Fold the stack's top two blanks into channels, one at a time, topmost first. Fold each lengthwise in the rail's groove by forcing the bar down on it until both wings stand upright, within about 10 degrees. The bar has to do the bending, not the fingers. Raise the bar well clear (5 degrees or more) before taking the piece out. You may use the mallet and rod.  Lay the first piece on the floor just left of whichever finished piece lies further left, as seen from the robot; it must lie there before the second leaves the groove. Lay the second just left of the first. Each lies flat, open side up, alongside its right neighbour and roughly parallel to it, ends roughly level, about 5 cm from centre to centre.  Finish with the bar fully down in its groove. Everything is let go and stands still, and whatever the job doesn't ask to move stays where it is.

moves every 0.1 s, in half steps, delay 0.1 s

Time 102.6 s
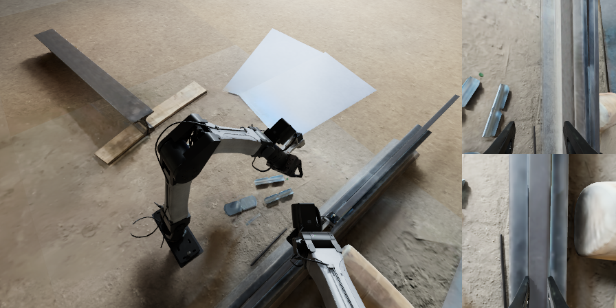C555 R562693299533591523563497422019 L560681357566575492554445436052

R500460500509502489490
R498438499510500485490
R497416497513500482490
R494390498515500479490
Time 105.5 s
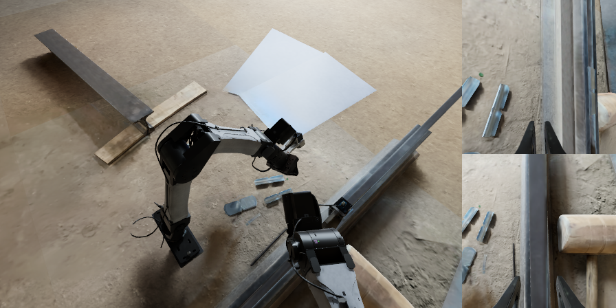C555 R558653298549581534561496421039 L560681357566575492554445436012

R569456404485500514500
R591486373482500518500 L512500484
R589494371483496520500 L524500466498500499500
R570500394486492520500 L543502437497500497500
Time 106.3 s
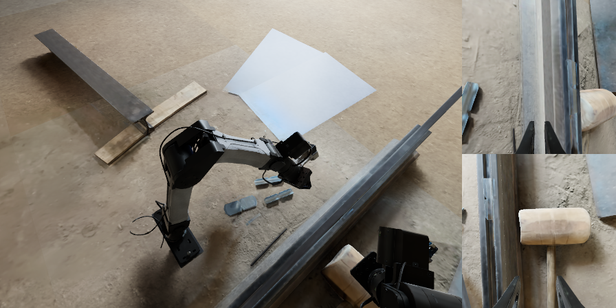C555 R583648268537590524559497419039 L571680337567573487550442435012

R513502469495490509500 L587524396494490495500
R505502478496492507500 L579520423498488493500
R500502484498494506500 L572514446501488493500
R498500490499494504500 L559514469502488491500
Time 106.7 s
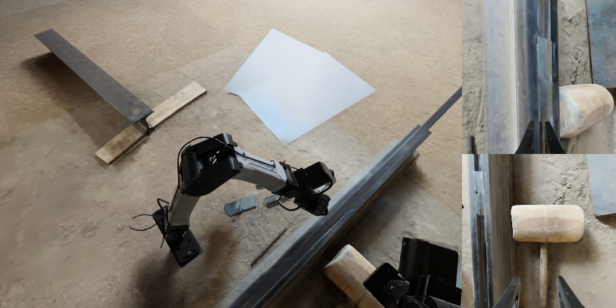C555 R586648265533591523561498421039 L581686319567573484550440437012

R497498492 L548516478502490494500
R497498495 L537516487502492494500
R497498495 L531510492504494495500
R497498495 L528504492502496494500
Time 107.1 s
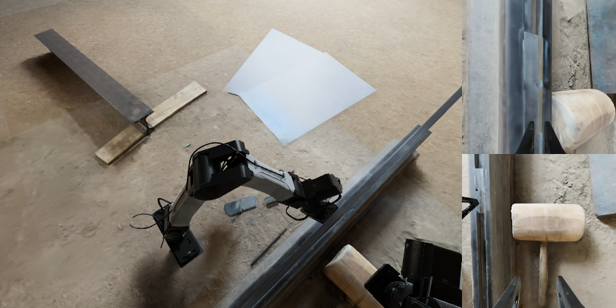C555 R586648265532592523562498422039 L586690316567573486552440439012

R497498495 L522500493502498494500
R497498495 L520498498502498494500
R498498496 L516500500
L514500499
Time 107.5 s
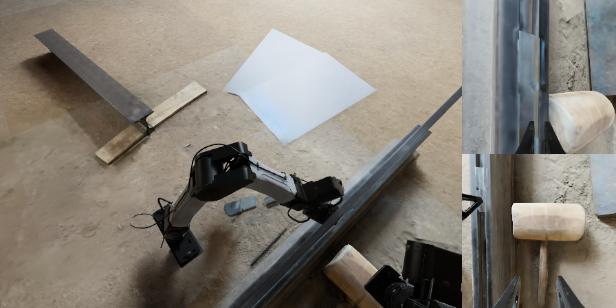C555 R585648264532592524563498422039 L587690316568572486552439440012

L514502499
L514502499
L511502499
L508498499
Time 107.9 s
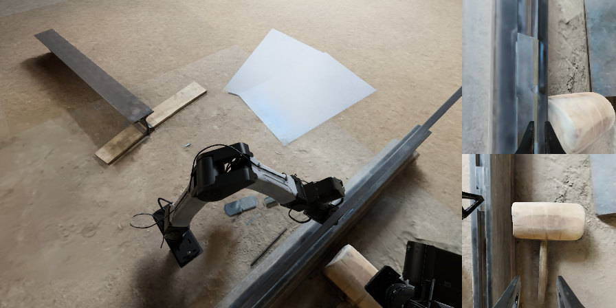C555 R585648264532592524563498422039 L588690316569571487551439439012

L504496501
L503496500
hold
hold
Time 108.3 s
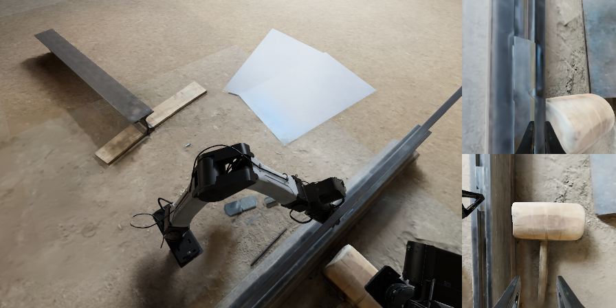C555 R585648264532592524563498422039 L589690316570571488551439439012

hold
L497504500
L497508500
L496510499
L494516500
L492520501
L489524501
L486526498
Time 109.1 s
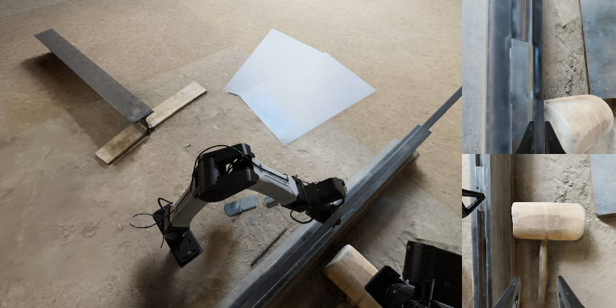C555 R585648264532592524563498422039 L590690316571570488550438439012

L484530500
L483532498
L484532500
L484530500
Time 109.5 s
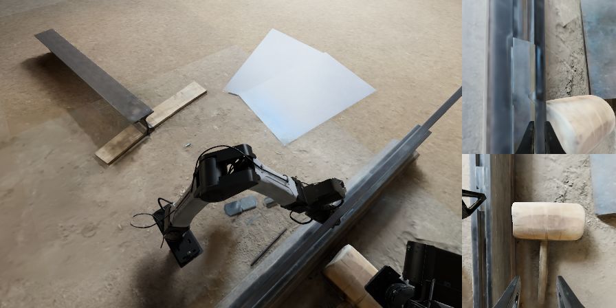C555 R585648264532592524563498422039 L589691316571569488550438439012

L484530500
L486532498
L486534498
L484536497499500507500
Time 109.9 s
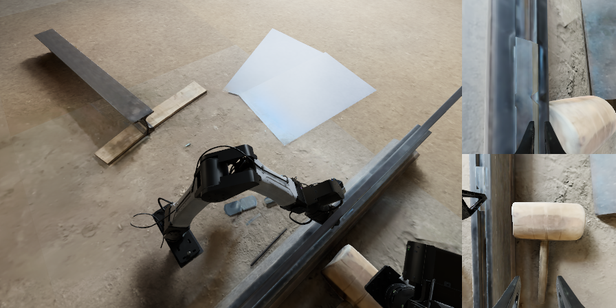C555 R585648264532592524563498422039 L590692316571569489550439439012

L500500500500500500500
L500500500
hold
hold
L497506497500500500489
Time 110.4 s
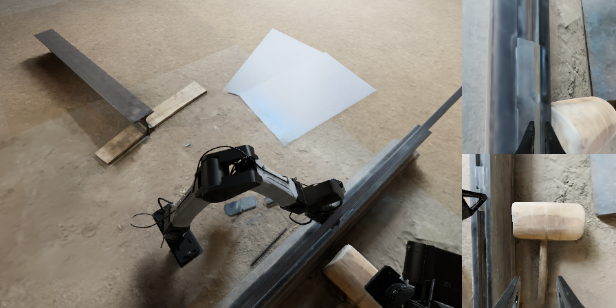C555 R585648264532592524563498422039 L590693316571569489550439439012

L494510498500500500489
L494514498500502500494
L493514496
L494514495
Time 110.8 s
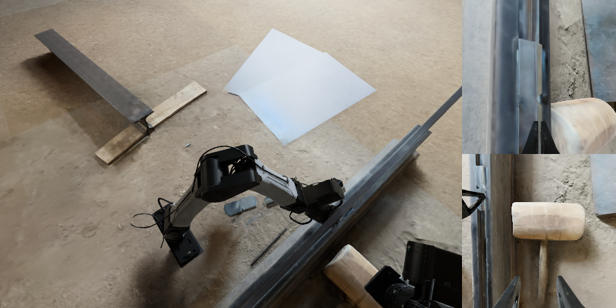C555 R585648264532592524563498422039 L590692317572569490550439439005

L494514498
L494514498
L494514498
L494514498
L494514498
L493514496
L493514496
L497504497
L500492497
L500484497
L500476497
L500468497
L500460497
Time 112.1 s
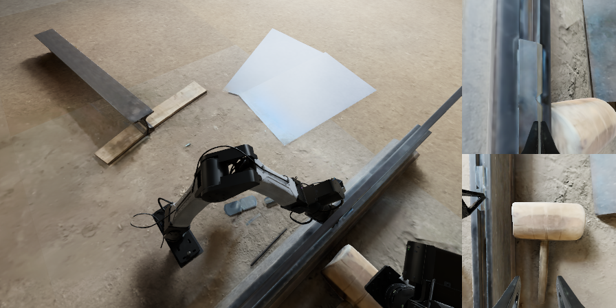C555 R585648264532592524563498422039 L590692317571570490551440439004

L500462497
L500462497
L500464497
L500464497
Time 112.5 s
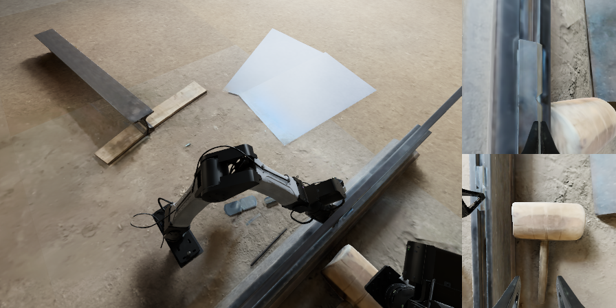C555 R585648264532592524563498422039 L590692317570571490552440439004

L500464497
L500464497
L501466498
L503474497
L501488498
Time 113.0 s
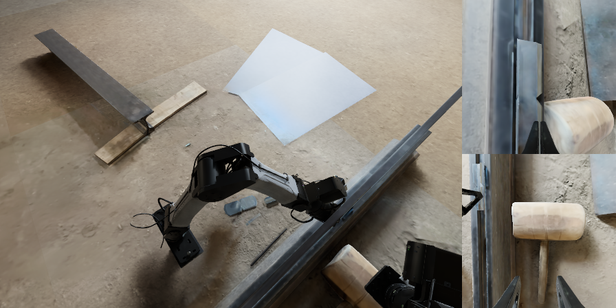C555 R585648264532592524563498422039 L590687317572569489550439439004

hold
L497506500
L499506502
L499506502
L499506502
L499506502
L499506502
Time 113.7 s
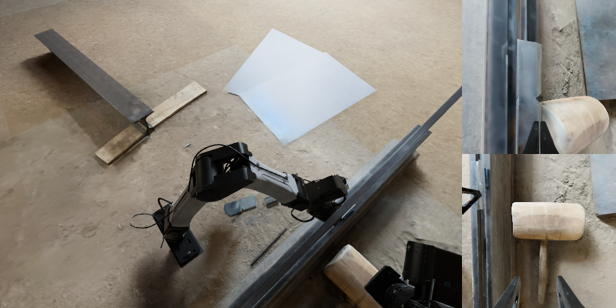C555 R585648264532592524563498422039 L590686316572569489549439438004

L499504502
L499506502
L499506502
L500504500
L500504500
L500504500
L499504502
L500504500
L500504500
L491504511499498502498
L482502521
L466500537498500506498
L452496553496500507498
L430480582501500508498
L410472602505498510498
L395470613509502511498
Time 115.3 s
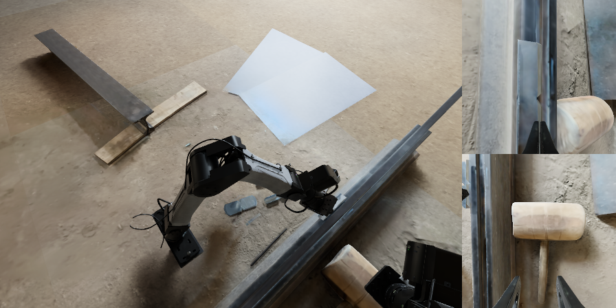C555 R585648264532592524563498422039 L582686329569572490553441440003

L389474613512504510498
L389496605515522513498
L390518595518536516498
L393542585523550517498
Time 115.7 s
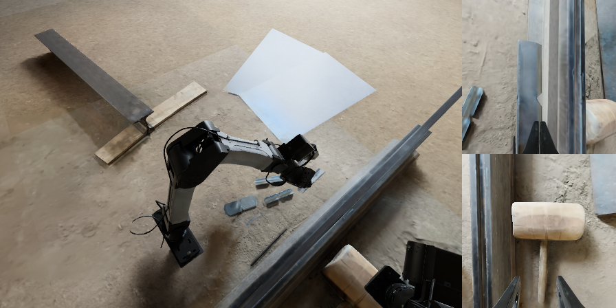C555 R585648264532592524563498422039 L566683350565575495555448435003

L397554577525560517498
L402562574525566517498
L405570577525568517498
L412576569523566517498
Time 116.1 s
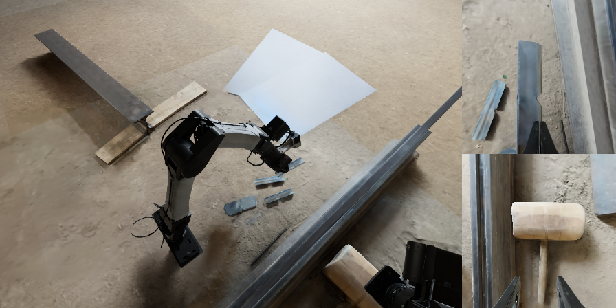C555 R585648264532592524563498422039 L550690367557582492542463417003

L418580559521562513498
L436590540512548508498
L448598527505532504498
L463592516499520502498
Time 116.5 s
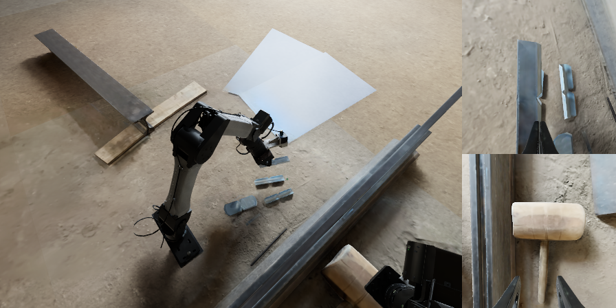C555 R585648264532592524563498422039 L539704378548587488524473407003

L477580512497512497498
L486560507498508496498
L490548502497506495498
L493534496495504496498
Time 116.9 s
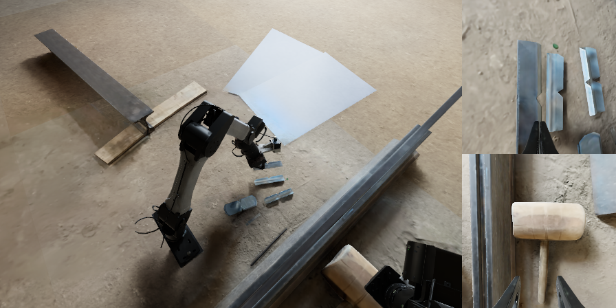C555 R585648264532592524563498422039 L536713381548587487520475405003

L492528491493502496498
L492522485491502498498
L493518484490500499498
L492518482490500499498
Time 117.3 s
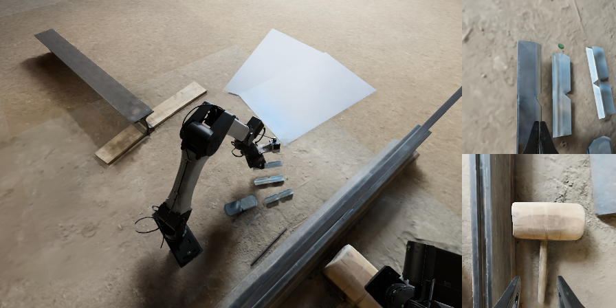C555 R585648264532592524563498422039 L536715382549587488519477405003

L490518481489500501498
L490518481489500501498
L490518481489500501498
L492512485492500501498
